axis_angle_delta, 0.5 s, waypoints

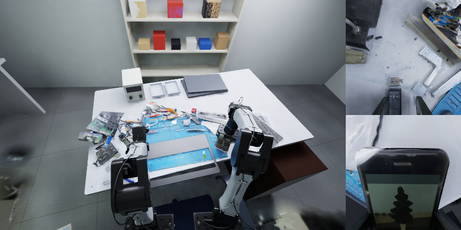R 376 -258 59, -1 0 -100, -50 -86 0, 67. L 339 254 25, 35 41 -84, 79 -61 3, 36. Camera -42 64 806, 63 -4 -78, -4 -100 2

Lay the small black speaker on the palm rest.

right position: 0.4 9.0 1.0; rotation: 0.02 -0.05 -1.00 25.4; gripper: 2.6
left position: -1.4 -0.1 -1.0; rotation: -0.16 0.98 0.10 2.2; gripper: 0.0
